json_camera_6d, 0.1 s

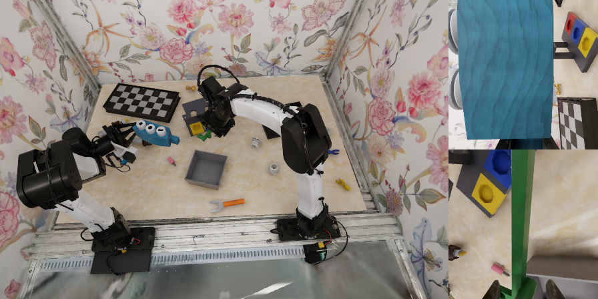R -46 -69 877, -29 32 90, 80 59 5, 40. L -315 -76 839, 76 -54 36, 0 55 83, 25. Camera 834, -3 -53 -85
{"right": {"position": [-0.046, -0.069, 0.877], "rotation": [0.522, -0.738, 0.427, 0.803, 0.594, 0.046], "gripper": 0.040}, "left": {"position": [-0.315, -0.076, 0.839], "rotation": [0.650, 0.631, -0.423, 0.003, 0.555, 0.832], "gripper": 0.025}}

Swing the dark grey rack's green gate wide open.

{"right": {"position": [-0.025, -0.048, 0.894], "rotation": [0.397, -0.787, 0.472, 0.899, 0.437, -0.026], "gripper": 0.040}, "left": {"position": [-0.315, -0.076, 0.839], "rotation": [0.650, 0.630, -0.424, 0.003, 0.556, 0.831], "gripper": 0.000}}
